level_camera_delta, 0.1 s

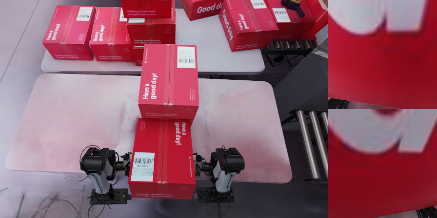R 140 1202 192, -97 18 17, 22 25 94, 94. L -136 1202 189, 98 14 10, 14 -30 -94, 95. Camera 1248, 1 91 42, 100 -1 0

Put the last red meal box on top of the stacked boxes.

R495478501507493508501 L498502535503493503500
